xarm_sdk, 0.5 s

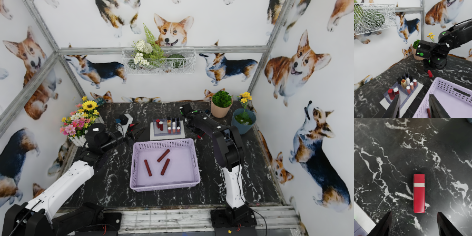R 454 -195 72, 38 -32 -87, -66 -75 -2, 60. L 324 106 294, 63 -77 -11, -77 -63 -6, 38. Camera -129 -44 889, 64 -2 -77, -3 -100 0
right.set_servo_cartesian([453.9, -195.4, 71.8, -178.6, -29.7, -42.2])
right.set_gripper_position(549)
left.set_servo_cartesian([324.0, 105.8, 294.2, -153.7, -82.9, -76.9])
left.set_gripper_position(348)

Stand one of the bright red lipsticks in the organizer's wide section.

right.set_servo_cartesian([447.3, -203.4, 69.5, -180.3, -29.7, -42.7])
right.set_gripper_position(553)
left.set_servo_cartesian([323.9, 105.8, 294.3, -154.6, -82.8, -75.9])
left.set_gripper_position(350)
